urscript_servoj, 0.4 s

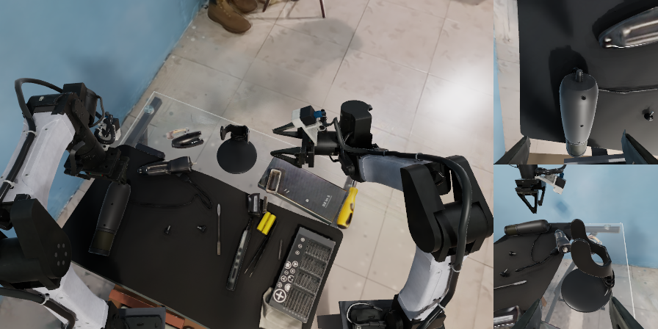R joints 12 117 59 31 -66 -18, 407 -67 118, 16 97 -17, 97 -18 -12, 59. L joints 4 110 92 -79 -1 15, 333 337 111, -11 2 -99, -19 -98 0, 79. Camera 19 8 862, 41 0 -91, -3 -100 -1
servoj([0.2027, 2.0471, 1.0358, 0.5365, -1.1544, -0.3084]) # right
rq_move(91) # right
servoj([0.0658, 1.9115, 1.6080, -1.3769, -0.0186, 0.2568]) # left
rq_move(35) # left

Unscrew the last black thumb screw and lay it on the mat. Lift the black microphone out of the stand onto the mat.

servoj([0.1623, 1.8892, 1.0029, 0.3577, -1.1043, -0.4470]) # right
rq_move(88) # right
servoj([0.0766, 1.7910, 1.6247, -1.3914, 0.0211, 0.2866]) # left
rq_move(33) # left
